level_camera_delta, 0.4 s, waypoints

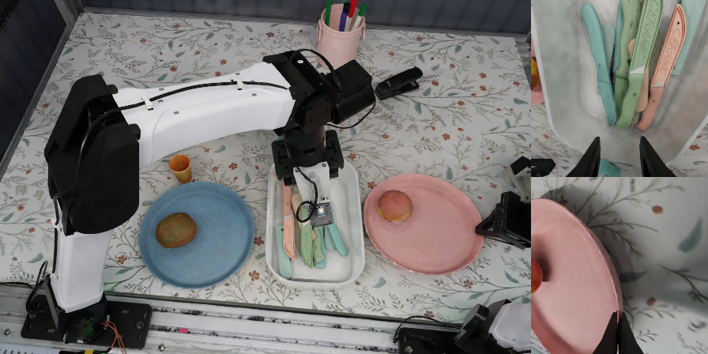R 380 663 278, -37 90 22, 88 42 -22, 4. L 76 604 346, 15 99 4, -98 16 -13, 37. Camera 703, 0 87 50, 100 0 0

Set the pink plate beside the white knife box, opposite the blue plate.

R499490509508499502496 L495503496500501506499
